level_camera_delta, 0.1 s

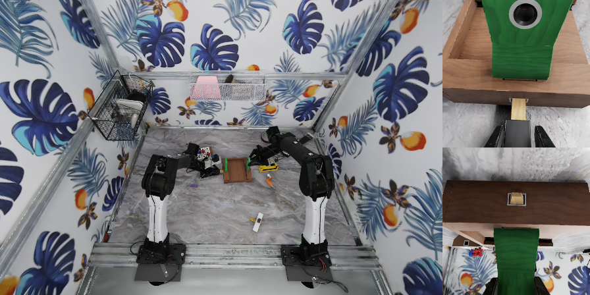R 155 805 556, -70 71 -1, 5 3 -100, 31. L -23 882 543, 81 59 7, 11 -2 -99, 28. Camera 907, 0 78 63, 100 0 0

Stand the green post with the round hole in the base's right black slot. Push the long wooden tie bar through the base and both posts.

R503499502500500500514 L497502500499499500499
